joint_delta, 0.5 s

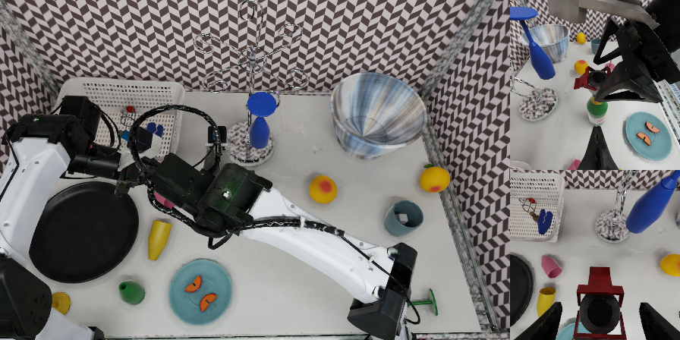R joints 61 115 122 -74 35 53, 302 44 241, 65 -1 -76, 1 -100 2, 82. L joints -2 97 90 -78 65 85, 311 145 256, 0 -90 -43, -100 0 0, 0. Camera -12 4 851, 49 -4 -87, -2 -100 3

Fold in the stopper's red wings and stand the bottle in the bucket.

R517420486524489426513
